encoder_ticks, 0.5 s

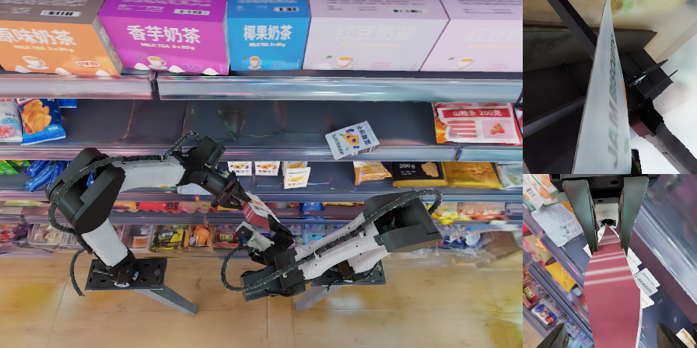R joints 104 82 34 -36 66 42, 99 -70 329, 88 27 -39, 47 -65 60, 66. L joints -42 99 52 -15 56 -77, 169 -27 320, -36 -79 -50, 49 -61 62, 24. Camera -181 -45 1111, 49 -3 -87, -2 -100 2
3230,2978,2439,1641,2805,2528,66,1574,3177,2639,1876,2685,1174,24

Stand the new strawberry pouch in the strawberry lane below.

3116,2777,2449,1510,2608,2573,66,1558,3364,2530,2293,2578,1450,14
